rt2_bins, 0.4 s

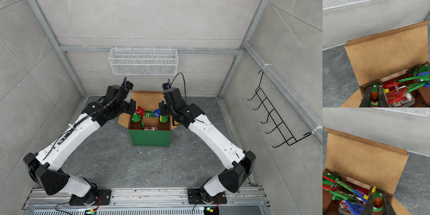R 373 -80 320, 77 24 -58, 30 -96 -1, 11. L 379 89 321, 75 -31 -59, -38 -93 1, 11. Camera -124 -42 876, 65 -2 -76, -1 -100 2

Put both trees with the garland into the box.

0 128 127 120 128 128 127 255 128 128 120 128 128 128 255
